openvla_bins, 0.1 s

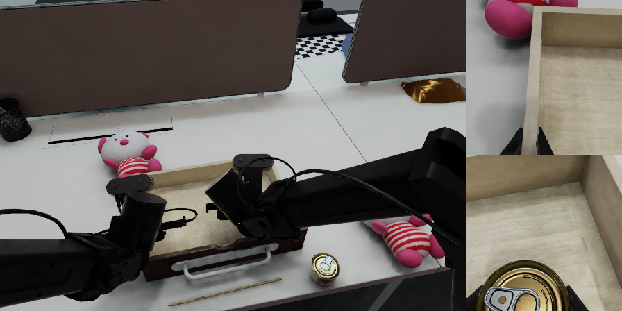R 32 101 699, 0 -4 100, 100 1 0, 53. L -186 133 648, -17 -9 98, 98 -15 16, 9. Camera 598, 0 -73 -69

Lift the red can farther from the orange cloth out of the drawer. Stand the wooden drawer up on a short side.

128 128 128 128 128 128 36 128 128 128 128 128 128 0
